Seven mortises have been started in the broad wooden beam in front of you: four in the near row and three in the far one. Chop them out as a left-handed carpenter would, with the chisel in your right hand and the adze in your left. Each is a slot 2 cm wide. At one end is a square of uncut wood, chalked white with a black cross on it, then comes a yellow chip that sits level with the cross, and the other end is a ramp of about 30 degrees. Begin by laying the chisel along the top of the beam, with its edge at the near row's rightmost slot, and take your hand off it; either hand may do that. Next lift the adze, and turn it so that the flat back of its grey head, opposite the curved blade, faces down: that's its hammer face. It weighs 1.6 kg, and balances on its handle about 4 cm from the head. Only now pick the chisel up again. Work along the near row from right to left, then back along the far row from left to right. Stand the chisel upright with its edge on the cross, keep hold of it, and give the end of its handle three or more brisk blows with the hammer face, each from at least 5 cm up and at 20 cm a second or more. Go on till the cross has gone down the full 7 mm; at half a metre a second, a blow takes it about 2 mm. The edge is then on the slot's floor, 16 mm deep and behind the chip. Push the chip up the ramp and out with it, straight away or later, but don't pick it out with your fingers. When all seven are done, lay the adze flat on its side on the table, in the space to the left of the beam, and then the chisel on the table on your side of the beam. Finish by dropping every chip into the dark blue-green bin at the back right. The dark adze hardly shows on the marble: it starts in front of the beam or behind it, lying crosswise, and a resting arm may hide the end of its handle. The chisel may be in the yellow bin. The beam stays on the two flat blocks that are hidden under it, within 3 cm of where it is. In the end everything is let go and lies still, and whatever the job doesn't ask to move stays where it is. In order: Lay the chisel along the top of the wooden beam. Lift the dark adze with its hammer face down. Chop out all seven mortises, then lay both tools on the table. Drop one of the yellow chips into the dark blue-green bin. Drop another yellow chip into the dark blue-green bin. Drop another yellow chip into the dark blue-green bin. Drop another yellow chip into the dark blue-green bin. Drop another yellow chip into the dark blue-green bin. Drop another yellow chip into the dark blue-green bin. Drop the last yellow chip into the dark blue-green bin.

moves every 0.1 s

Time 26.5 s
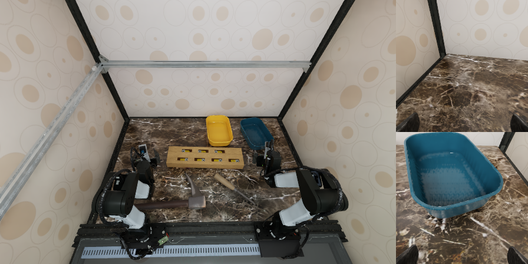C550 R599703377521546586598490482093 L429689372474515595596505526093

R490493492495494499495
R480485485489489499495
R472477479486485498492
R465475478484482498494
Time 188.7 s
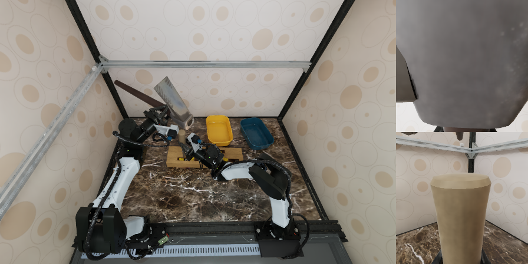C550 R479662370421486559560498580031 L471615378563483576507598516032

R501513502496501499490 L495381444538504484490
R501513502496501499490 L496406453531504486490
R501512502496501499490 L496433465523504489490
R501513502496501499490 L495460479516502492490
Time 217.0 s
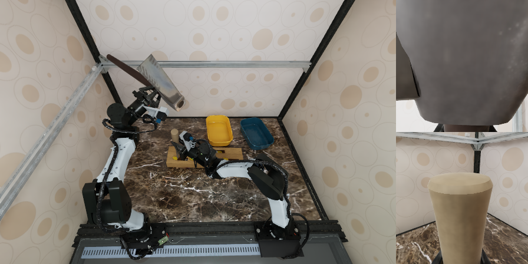C550 R471662370418494557557501582031 L464596387569467565513594533032

R492489497501498502490 L501470482514501503490
R496483496502499503490 L502468480514501503490
R499478495502499504490 L502469481514501502490
R502472494503499505490 L501469482514500502490
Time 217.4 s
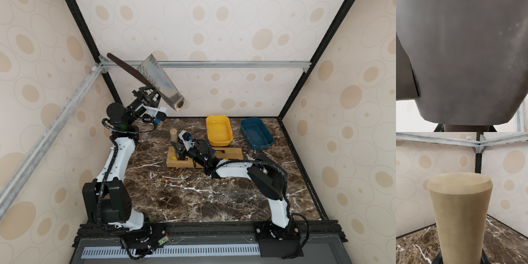C550 R470660370418492557557501582031 L465594386570467564513593534032

R507474506502501503490 L500472483513500502490
R512476517501502502490 L500478485511499501490
R516478527500503501490 L500484488509499501490
R518482531499504500490 L500489490507499500490
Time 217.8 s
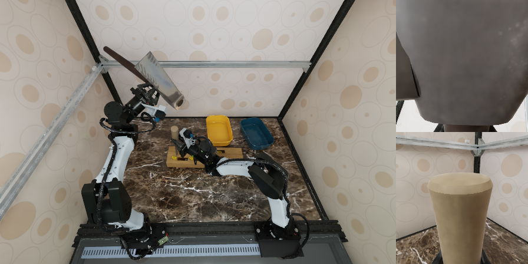C550 R470658372418491557557501582031 L465590384570465562512591539032

R516488528498504499490 L500490491506499500490
R511494520497503498490 L500490491506499500490
R507498515497501497490 L500491491506499500490
R505500513497501497490 L500491491506499500490
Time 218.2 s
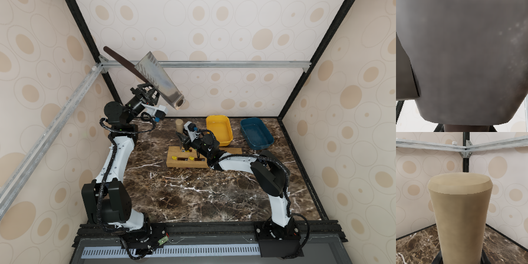C550 R476656381421491561561500579031 L465590384570465562512591539032

R505501512497501497490 L500491492506499500490
R505502512497501498490 L500492492506499500490
R505506511497501498490 L500493494505499500490
R503509508497501498490 L500496497505499500490
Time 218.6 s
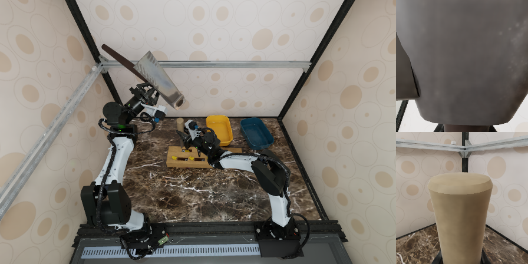C550 R477655382421491561561500579031 L465588382570463561512591541032

R501512507497501498490 L499497499504500500490
R501513506497501498490 L499498500503500500490
R500513506497501498490 L499499500503500500490
R501511505497501498490
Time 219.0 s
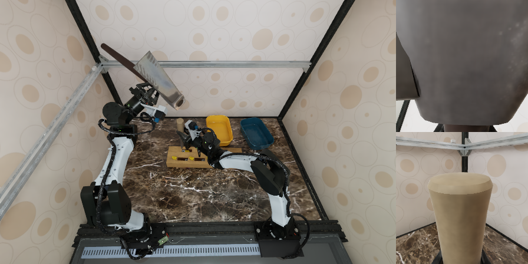C550 R477657383421492561561500579031 L465588382570463561512590541032

R501509505497501498490
R501508505497501498490
R502508505497501498490
R501508505497501498490 L500498499503500500490
R501507504 L500498499503500500490
R500506503 L500498499503500500490
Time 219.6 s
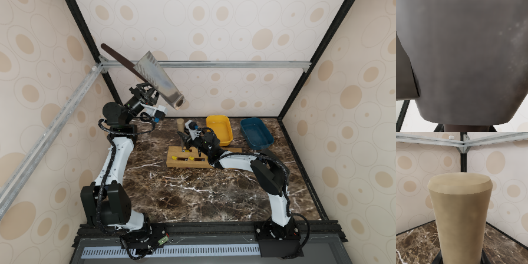C550 R477658384421494561561501579031 L465588382570463561512590541032

R500503501 L500498499503500500490
R500499501 L500498499503500500490
R500497501 L500498499503500500490
R500496500 L500498499503500500490
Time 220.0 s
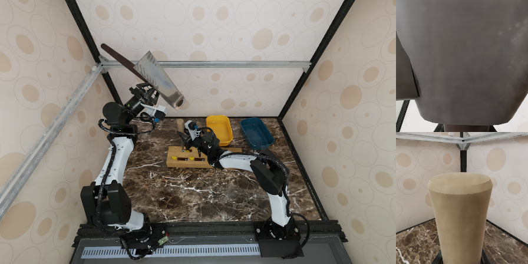C550 R477659384421496561561501579031 L465588382570463561512590541032

R500497500 L500498498503500500490
L500496497504500500490
L500495496504500500490
L500495495504500500490
L500495495505500500490
R500502500 L500494495505500500490
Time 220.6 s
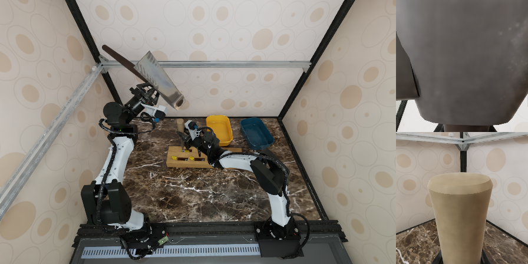C550 R477659384421495561561501579031 L465589383570464561512591540032

R500505501 L500494495505499500490
R499505501 L500493495505499501490
R499508501499500499490 L500494495505499501490
R499509501 L500493495505499501490
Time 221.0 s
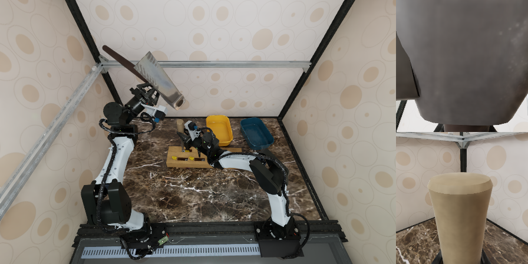C550 R477660384421497561561502579031 L465589383570464561512591540032

R499506501 L500493495505499501490
R499508501 L500493495505499501490
R499509501499500499490 L500493495505500501490
R499507501 L500493495505500500490
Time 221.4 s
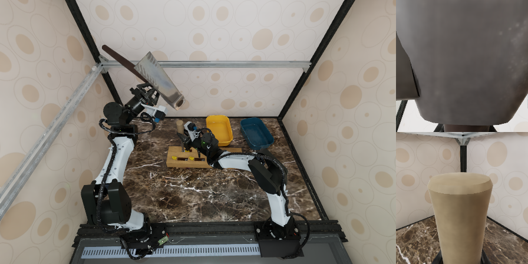C550 R476663384421498562561502579031 L465589383570464561512591540032

R499507501 L500493495504500500490
R499509501 L501493495504500500490
R499508501 L501493495504500500490
R499507501500500500490 L501493495504500500490
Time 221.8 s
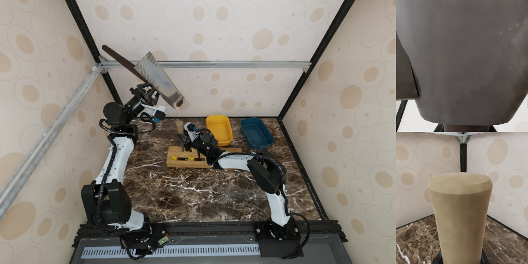C550 R476664385421499562561502579031 L465589383570464561512591540032

R499510501499500499490 L501493495504500500490
R499511501 L500493495504500500490
R499513502 L501493495504500500490
R499516502498500498490 L501493495504500500490
R499517502498500498490 L501494495504500500490
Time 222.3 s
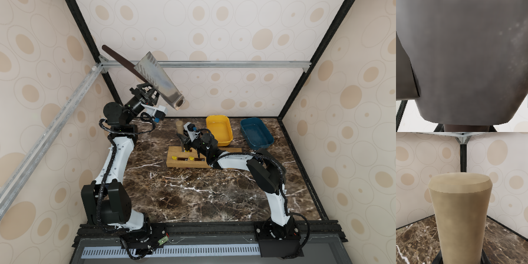C550 R476664385421498562561502579031 L465589383570464561512591540032

R499520502497500497490 L501494495504500500490
R498523502497500497490 L501494495504500500490
R499523502497500496490 L500494495504500500490
R499526501496500496490 L500494495504500501490
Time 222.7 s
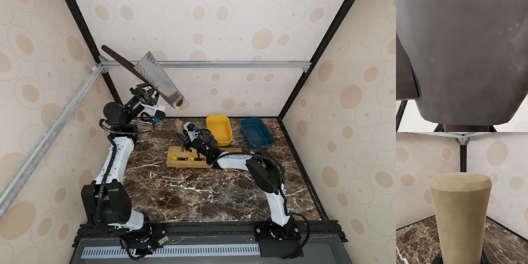C550 R476664385421497562561502579031 L465589383570463561512591540032

R499529501496500495490 L501494495504500501490
R499529501496500495490 L501494495504500501490
R499529501495500495490 L501494495504500501490
R500500500500500500490 L500494495504500501490
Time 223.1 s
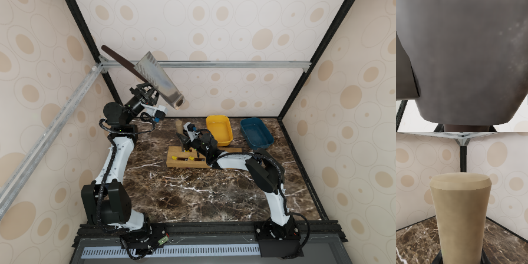C550 R475664385421496561561502579031 L465589383570463562512591540032

L501494495504500501490
L501494495504500501490
L501494495504500501490
L499528515495498502490
L498605548475496506490
L498604547474496506490
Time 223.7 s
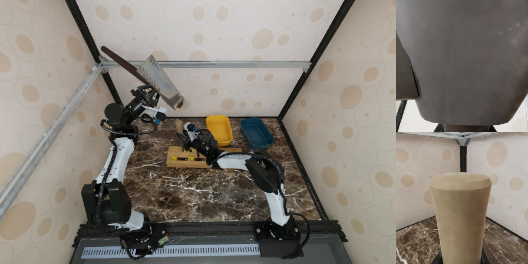C550 R475664385421496561561502579031 L464592384569465563509591541032

L498674560455495509490
L499642547461497506490
L501600526473499505490
L506582508480503506490
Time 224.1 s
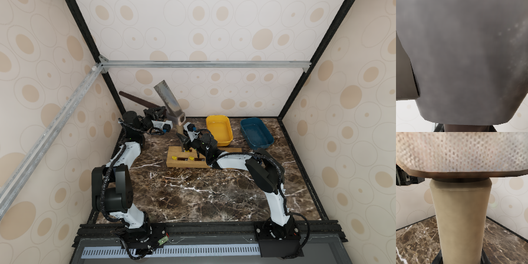C550 R475664386421497562562502579031 L460640401561502579507599492032

L512530492498508506490
L514520489507511511490
R499499498 L514521489505511510490
R499499498 L514522488504511509490
